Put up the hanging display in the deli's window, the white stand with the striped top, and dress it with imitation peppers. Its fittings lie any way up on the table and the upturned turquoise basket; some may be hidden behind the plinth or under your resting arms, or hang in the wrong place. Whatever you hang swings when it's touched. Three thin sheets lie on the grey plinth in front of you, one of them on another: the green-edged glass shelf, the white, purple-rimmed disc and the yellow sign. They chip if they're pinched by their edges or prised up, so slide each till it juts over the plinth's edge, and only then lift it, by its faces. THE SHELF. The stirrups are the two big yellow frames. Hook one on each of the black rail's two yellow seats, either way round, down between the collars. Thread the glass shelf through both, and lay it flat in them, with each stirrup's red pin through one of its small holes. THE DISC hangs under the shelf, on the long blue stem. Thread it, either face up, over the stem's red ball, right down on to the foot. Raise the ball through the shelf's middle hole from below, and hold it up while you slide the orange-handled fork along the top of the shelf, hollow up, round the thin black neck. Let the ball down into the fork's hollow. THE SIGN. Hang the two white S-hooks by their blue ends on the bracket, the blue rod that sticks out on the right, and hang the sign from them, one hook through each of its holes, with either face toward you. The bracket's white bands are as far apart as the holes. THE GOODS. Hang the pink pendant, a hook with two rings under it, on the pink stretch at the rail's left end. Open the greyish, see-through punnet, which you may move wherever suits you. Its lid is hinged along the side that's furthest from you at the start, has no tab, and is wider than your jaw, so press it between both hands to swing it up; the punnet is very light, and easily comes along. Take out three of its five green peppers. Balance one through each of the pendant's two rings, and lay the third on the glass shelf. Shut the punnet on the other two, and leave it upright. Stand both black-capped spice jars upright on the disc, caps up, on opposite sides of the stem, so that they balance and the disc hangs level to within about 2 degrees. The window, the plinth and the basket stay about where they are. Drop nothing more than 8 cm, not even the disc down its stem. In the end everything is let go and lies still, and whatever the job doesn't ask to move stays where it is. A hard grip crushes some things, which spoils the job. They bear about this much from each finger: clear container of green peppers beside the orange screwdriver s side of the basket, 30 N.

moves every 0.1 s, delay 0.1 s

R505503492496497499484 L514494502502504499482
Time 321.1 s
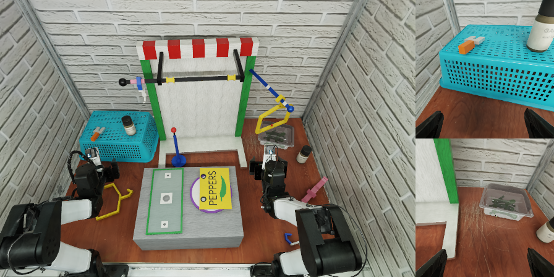C551 R560695380513533593599485492091 L394699377475532591597505525091

R510506483492494498484 L528488504504508498482
R515509475488492496491 L540483506505512497490
R508508479490492497500 L530483505505509497500
R504514478487490496483 L530480505506509496485
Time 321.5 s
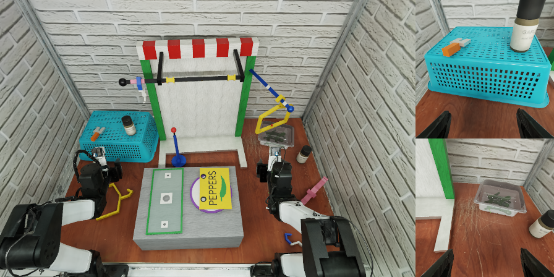C551 R565694376512537592598484494075 L402698378483531593598504517073

R504520474484488496483 L534478506506510496485
R509520468483488496491 L543473507508513495492
R505516474487490497500 L533475507507510496500
R501518473486488497484 L532472508508509496483
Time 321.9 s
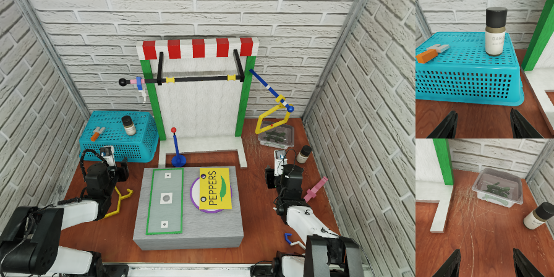C551 R569696370508545589598480502059 L412696378494529595600501507059

R502521470484487497484 L535470509508510495483
R507520465482487497491 L543468509509512495490
R502514472487489498500 L532471508508509496500
R499513472487488498486 L532472507508509496494
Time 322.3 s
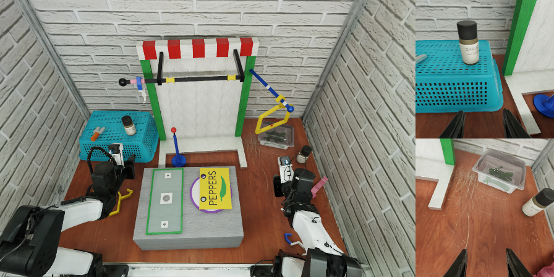C551 R574700362503556583597478511043 L423691380504525597600498496042

R500510471487487498486 L536472506509510495494
R506509467485487498492 L545469507510513494500
R502504476489489498500 L535472507509510495500
R499505474489487499500 L534474508509510495500
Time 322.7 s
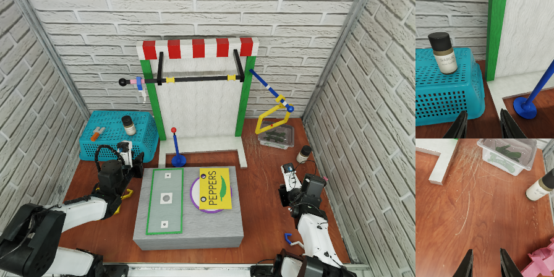C551 R577704353500566575595478520030 L434687380515521597599496485036

R499507468488486499500 L537474507509510495500
R504507463486486499500 L546473506509512494500
R499503472490488499500 L536474506508510495500
R496504470489486500500 L535473506509510494500
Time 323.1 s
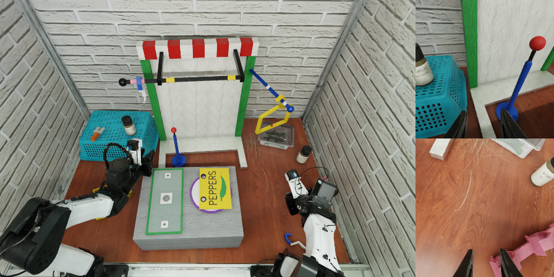C551 R581706344497574567593478529030 L446684381526517595597494475036

R497506466488486500500 L538474505509510494500
R502505460486486500500 L547474504509512494500
R498504470489487501500 L537476503508510495500
R495505467488486502500 L535474504509510494500
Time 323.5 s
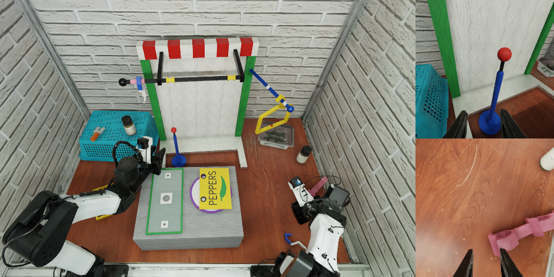C551 R585708335495582558590479539030 L457681382536512593593492465036

R495506464488485502500 L538474504509510494500
R499506458487486502500 L547474503509512494500
R495503468490487502500 L538476501508510494500
R494504466489486503500 L536475501509510494500
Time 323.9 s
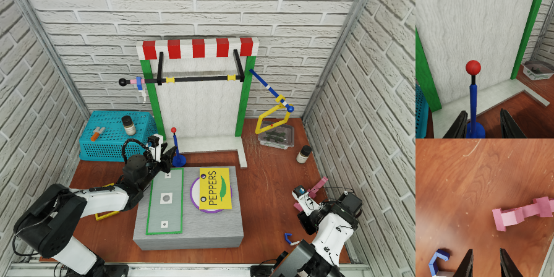C551 R588710325492587548586481548030 L468678382545507589589491456036

R496504462487486502500 L538475501509511494500
R501506455485487502500 L547474501509513494500
R496504465488488502500 L537477500508510494500
R494508464488487503500 L536477499508510494500
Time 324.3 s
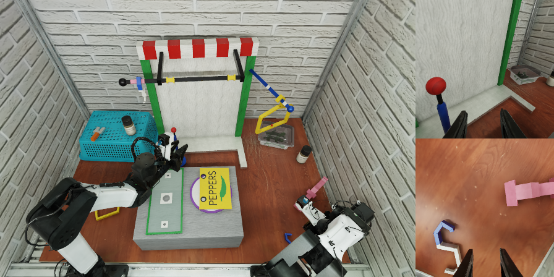C551 R592712315490592538581486556030 L480675383553502585584491447036

R495511462487486503500 L538477499508511494500
R498515455485487503500 L547475499509513494500
R494510466488488504500 L537478498508510495500
R489505478492490505500 L537479497508510495500
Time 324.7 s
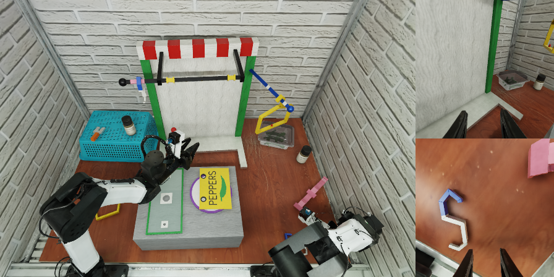C551 R595716305490596526576490564030 L491672383561496579578491439036

R485501488495493506500 L539479497508511495500
R484499492496496507500 L547478498509513494500
R483499493497497507500 L536481497508510495500
R483499494497498507500 L535482496508510495500
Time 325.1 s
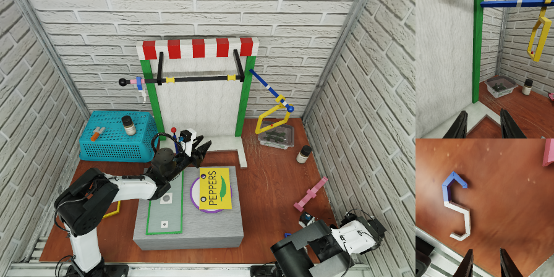C551 R596717302490597522572492569030 L503669382568490572572491431036

R485499494498499507500 L538481496508510495500
R488499496498499506500 L546478496509512494500
R491499497499500504500 L536482495508510496500
R495499499 L535483495507510496500
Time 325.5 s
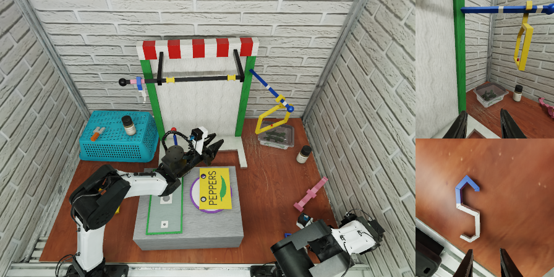C551 R592717301485597520571496570030 L514666382574484565565492424036

R498499500 L537483496508510496500
L543482497508511495500
L536487495507510497500
L531490495505508498500
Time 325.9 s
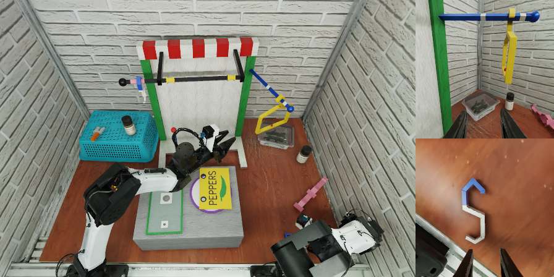C551 R591717300483597519571498570030 L527661382580477556557494418036

L526491497505507498500
L525491499504506498500
L523495498503506499500
L520498498502505500500
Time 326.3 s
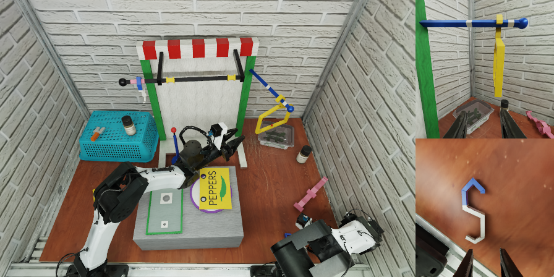C551 R591717300483597520571498570030 L533659382581473552553496415036

L518499498502504500500
L516499498502504500500
L516499498502504500500
L515499498502504500500
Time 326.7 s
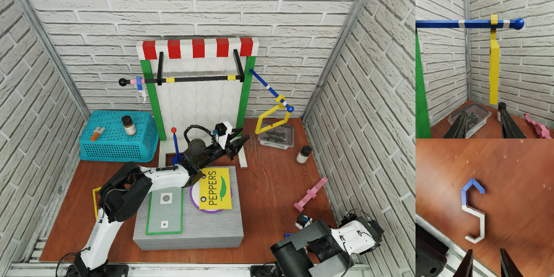C551 R591717300483597520571498570030 L536658382582472549550496414036

L515499498502503500500
L512500498501503501500
L510501498
L507501498
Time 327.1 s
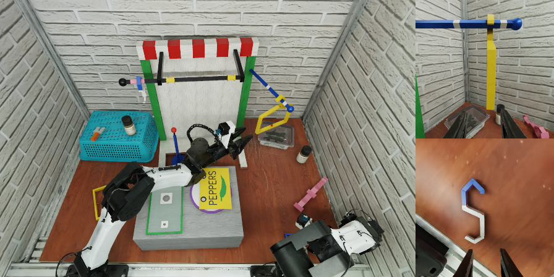C551 R591717301483597520571498570030 L539657382583472548549497413036

L506501498
L506501498
L506500498
L505500498
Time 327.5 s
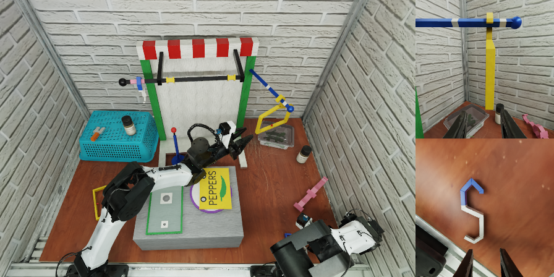C551 R591717301484597520572498570030 L540657382584472547548497412036

L504501498
L502501499
hold
hold
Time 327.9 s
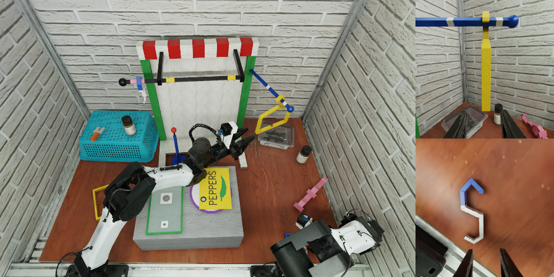C551 R591717301484597520572497570030 L541658381584472546547498412036

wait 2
R498504501 L503497502
R496509501 L507495504
R494513502 L510494505
R491516502500501501500 L512495505
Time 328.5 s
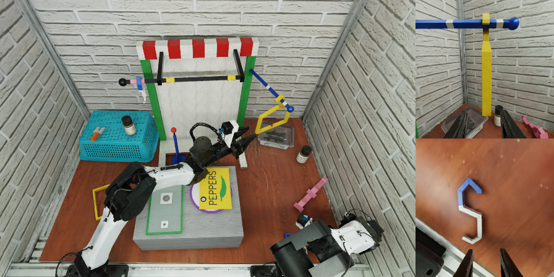C551 R592717301485597520572497569030 L542656382584471545547498412036

R492516502 L511498504499500501500
R494514502 L510500504
R495512502501501500500 L508501504
R495511502 L507501505499500502500
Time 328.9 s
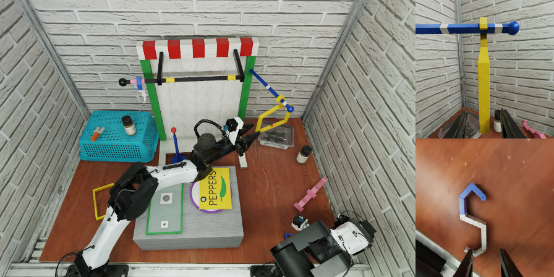C551 R589721302484597521572497569030 L546654383585471544546499411036

R494511502 L507501504
R494511502501501501500 L507500504
R495509502 L505501503
R496507501 L504503502
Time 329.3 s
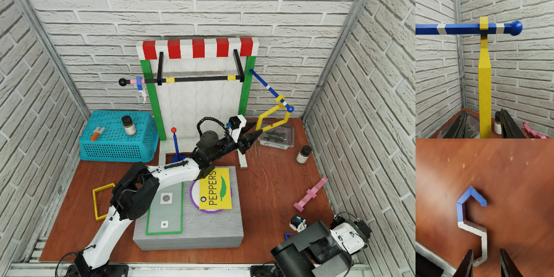C551 R589724302485596522573496568030 L548653385585471544546499411036

R496505500 L502503501
R495504499 L501503500
R495504499 L501502500
R495504499
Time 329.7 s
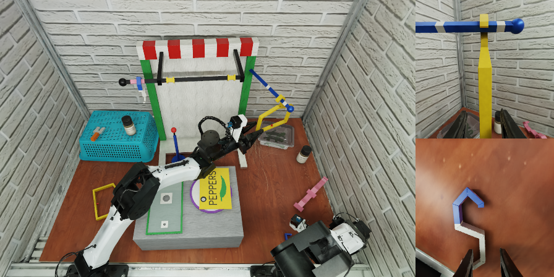C551 R589724303486596523573495568030 L548653385585472544546499411036

R495503499
R497502499
R498502499
hold
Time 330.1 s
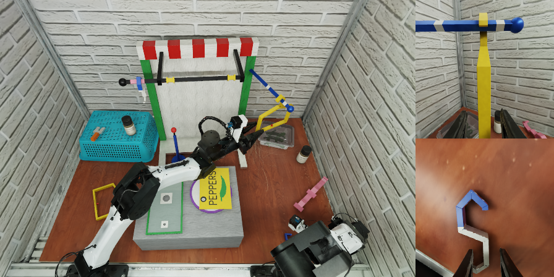C551 R588725302485596522573496568030 L548653385585472544546499411036

hold
hold
hold
R500500500500500500470 L500500500500500500464
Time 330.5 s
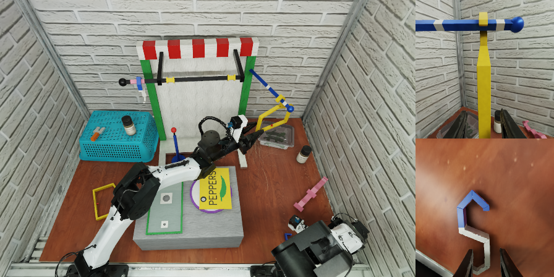C551 R588725302484596522573497568030 L549653385585473544546499411036

R500500500500500500470 L500500500500500500464
R500500500500500500488 L500500500500500500485
R500500500500500500495 L500500500500500500489
R500500500500500500495 L500500500500500500489
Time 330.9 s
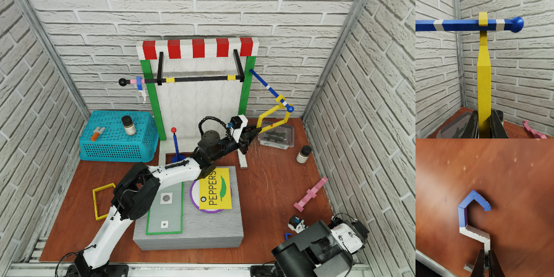C551 R587725302484596522573496568005 L549653385585473544546499411012

R500500500500500500495 L500500500500500500489
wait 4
L500495500
L500490500
L500486500
L501484500
R500493500 L503486501
R500487499 L505486502
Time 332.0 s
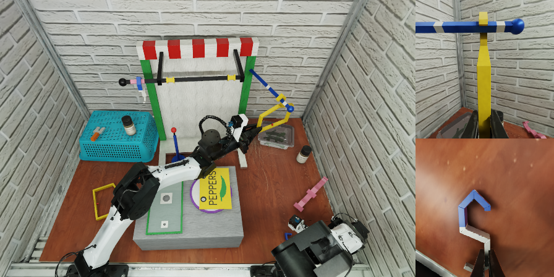C551 R587725303484596522573496568005 L549652385585473544546499411012

R500481500 L506490502
R501476501 L506498503
R500469510503500501495 L506502504
R496464518505501504495 L506501504
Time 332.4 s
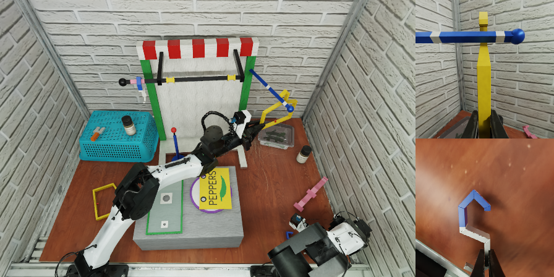C551 R588721303485596523573496568005 L551649386586473544545499411012

R494468518505501505495 L503497503
R490469523508503506495 L503495502
R485470527510504508495 L502495502
R484467533513504508495 L503494502
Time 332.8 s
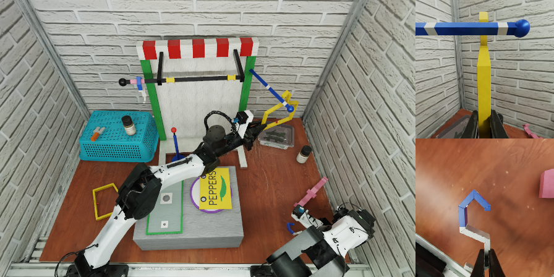C551 R587713309481594528573494568005 L553651387586474544545498411012

R484465537515505509495 L503494503
R483465539516506510495 L503494503
R482465540516506510495 L503494503
R482464541517507510495 L502494502
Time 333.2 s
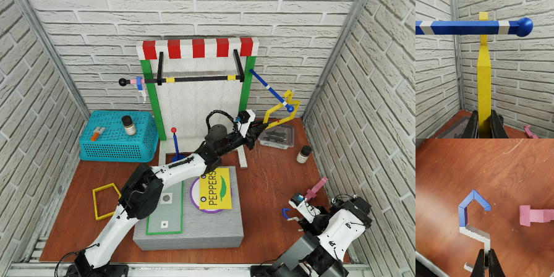C551 R581705319475588539575492566005 L554651387586474544545499411012

R484462542518507510495 L503494502
R486462542519507509495 L502494502
R487461543519506509495 L505498505501496500490
R487459544520506509495 L508502508500494501490
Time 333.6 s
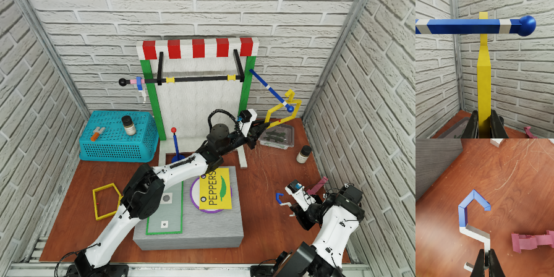C551 R574697331467578553578491562005 L556651388586474544546499411012

R489459542520506509495 L509505509499492501490
R490456543521506509495 L504512509498489503490
R489454543522505509495 L498517511498485504490
R490455541521504509495 L493517512498483504490
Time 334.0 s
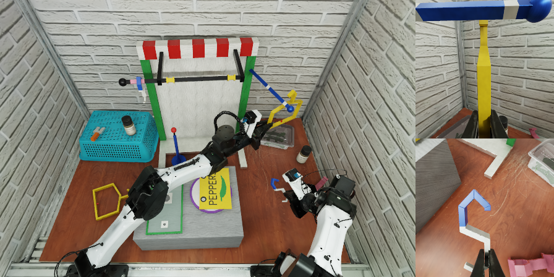C551 R568689341463567564582491557005 L559654390583477551553499415012

R490453540522504509495 L486519512498481504490
R490452539522504510495 L481524511497480505490
R490454536521503509495 L478517508497481504490
R489453535521503510495 L472499506500480501490
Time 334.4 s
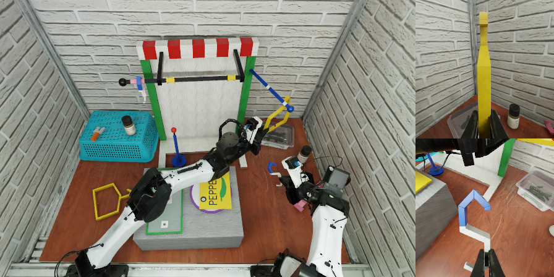C551 R565681350459554573584491554005 L557666393576487564564500424012

R489452536522503510495 L467481504502478498490
R491455531520503508495 L468467502504481495490
R492452532522503508495 L463455501505479493490
R493449533523504509495 L458452500506477493490
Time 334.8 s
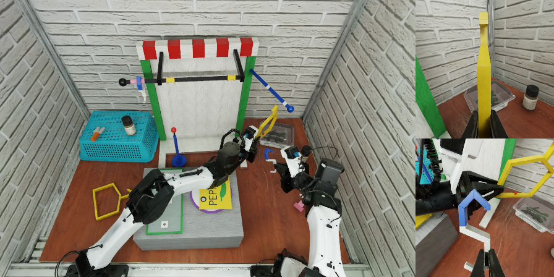C551 R559671360455538581586493551005 L550677394562496578578504438012

R495456528520503507495 L462454500506481493490
R496453529521505507495 L459451499506479492490
R497448531523506508495 L455448497507478492490
R498454526520505506495 L460452497506481493490
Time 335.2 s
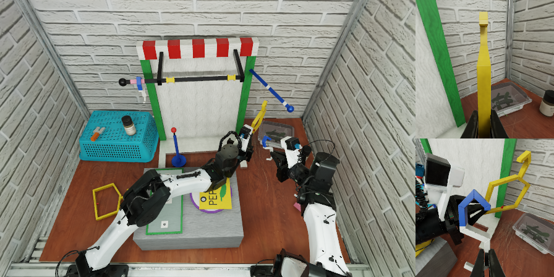C551 R555663367453523585587495549005 L540673394546495588589506454012

R499450528522506508495 L456442495507480491490
R499444529525507509495 L452436495508478490490
R497438534528507511495 L445431495509475490490
R501446524524506509495 L457440496509481491490
